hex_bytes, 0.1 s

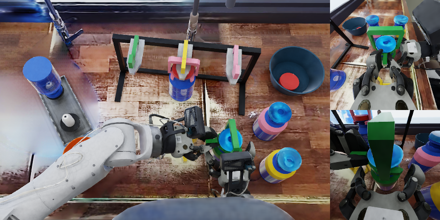R 166 812 239, -9 15 98, 100 1 9, 114. L 125 770 232, 95 30 11, 11 0 -99, 10. Camera 893, 0 92 38, 100 0 0

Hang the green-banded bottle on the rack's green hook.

7FF7FD7358008008000AC8717FF7D17FA7F87FFFFF
